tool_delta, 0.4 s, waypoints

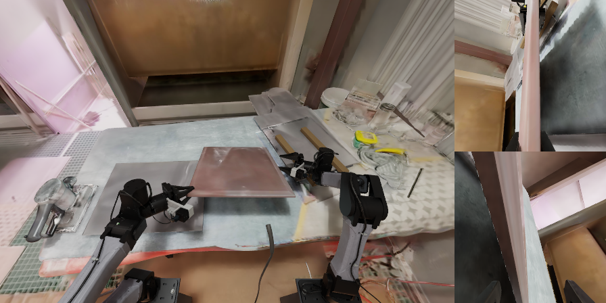R 237 689 529, -96 4 28, 11 -87 48, 57. L -142 581 323, 80 28 54, 0 89 -46, 16. Camera 825, -2 75 66, 100 2 0

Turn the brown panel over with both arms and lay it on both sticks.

R509493539505513497460 L505484499507502508484
